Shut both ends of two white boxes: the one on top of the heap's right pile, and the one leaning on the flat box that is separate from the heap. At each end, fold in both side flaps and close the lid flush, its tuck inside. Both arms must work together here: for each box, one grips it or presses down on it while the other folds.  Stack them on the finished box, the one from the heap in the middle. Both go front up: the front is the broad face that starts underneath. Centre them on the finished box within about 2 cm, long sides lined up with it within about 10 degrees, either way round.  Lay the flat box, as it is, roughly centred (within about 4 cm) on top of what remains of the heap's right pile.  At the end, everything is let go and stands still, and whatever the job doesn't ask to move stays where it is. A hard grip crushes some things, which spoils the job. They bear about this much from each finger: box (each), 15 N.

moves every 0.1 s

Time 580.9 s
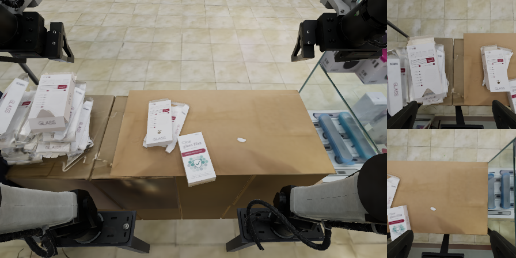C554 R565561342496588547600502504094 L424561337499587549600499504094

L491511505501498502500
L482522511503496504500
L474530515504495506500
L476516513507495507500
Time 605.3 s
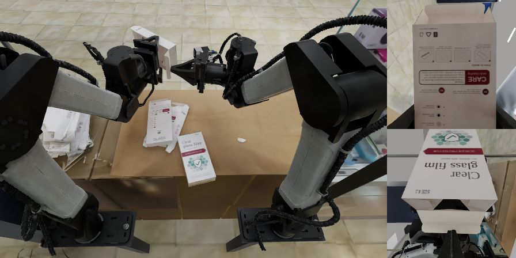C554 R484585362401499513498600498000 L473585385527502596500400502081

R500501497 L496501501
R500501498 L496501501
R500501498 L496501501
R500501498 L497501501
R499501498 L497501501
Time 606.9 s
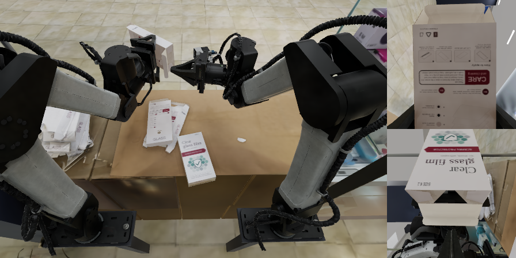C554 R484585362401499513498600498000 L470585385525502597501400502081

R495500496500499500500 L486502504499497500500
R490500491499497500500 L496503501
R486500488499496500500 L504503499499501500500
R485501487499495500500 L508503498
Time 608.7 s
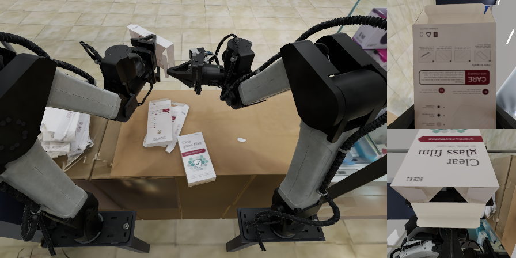C554 R482585360401498510498600499000 L471585385525501597501400501081

L507503498
L505503499
L504503499
L504503499
L504503499
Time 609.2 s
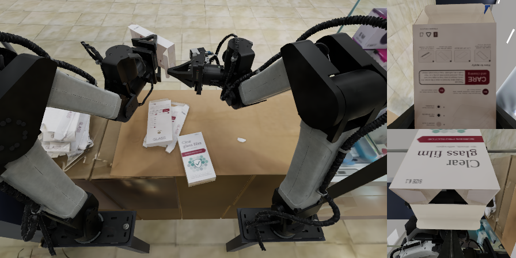C554 R482585360400498509498600499000 L471585385526501597501400501081

L503503499
L502503500
L502503500
L501503500
L502503500
L502503500
L501503500
L501503500
L501503500
L501503500
L500502500
L500502500
L500502500
R501499502 L502502500
R502499503 L504502499
R502499503 L503502499
R502499503 L503502499
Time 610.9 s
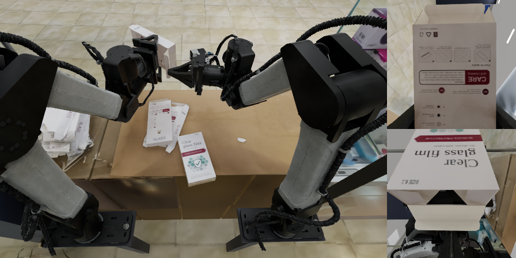C554 R482585360400499509498600498000 L472585385526501597501400501081

R502499503 L503502499
R502499503 L503502499
R501499503 L503502499
R501499503 L502502499
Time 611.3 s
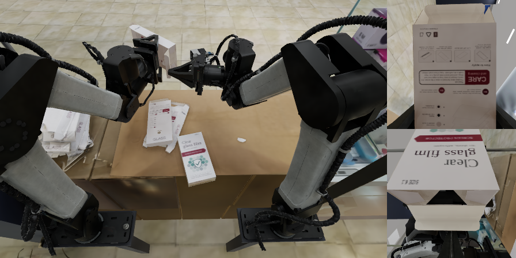C554 R482585360400499509498600498000 L472585385525501597501400501081

R500499503 L502502500
R500499503 L502502500
R500499503 L502502500
R500499503 L502502500
R500499502 L502502500
R500499502 L502502500
R500498502 L502502500
R500499502 L502502500
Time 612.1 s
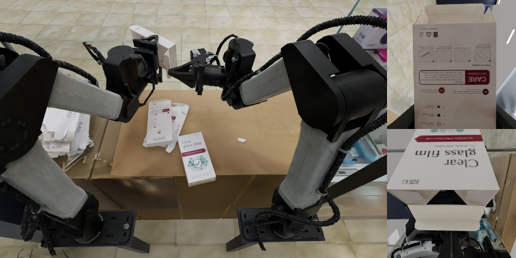C554 R482585360400499509498600497000 L472585385525502597500400502081

R500499502 L501501499
R500498502 L501501499
R500498502
R501498503501502500500 L500500500
R501498503 L498500500
R502498504 L497501501
R503498505 L496501501
R505498506501503500500 L494501501
R506498507501504500500 L493500502500500501500
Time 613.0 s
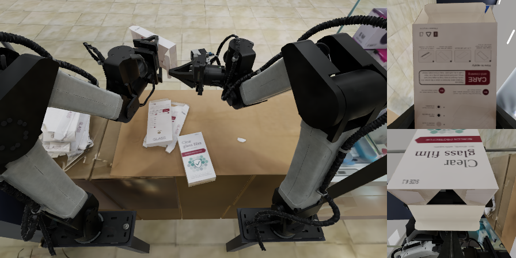C554 R483585360400499509499600497000 L472585385525502597500400502081

R508497508501504501500 L494500502
R509497509501505501500 L494500501
R508497508502504501500 L495500501
R508497508502504501500 L495501501
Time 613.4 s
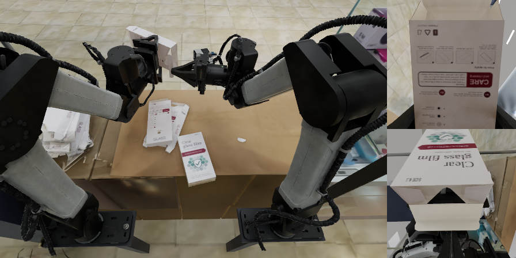C554 R484586361401499511499600496000 L472585385525502597500400502081

R508497508502504501500 L496501501
R507496507502504501500 L496501501
R503497504502502500500 L497501501
R499496500 L497500500
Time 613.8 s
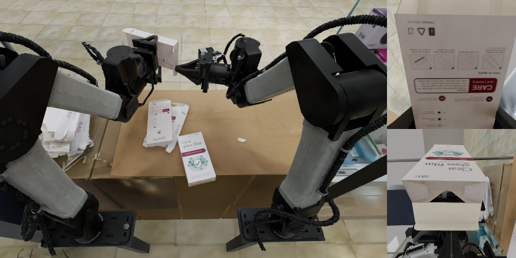C554 R487585364401499516498600496000 L472585385526502597500400502081

R498497497 L498500500
R497497496
R497497496
R497497496
R498497496
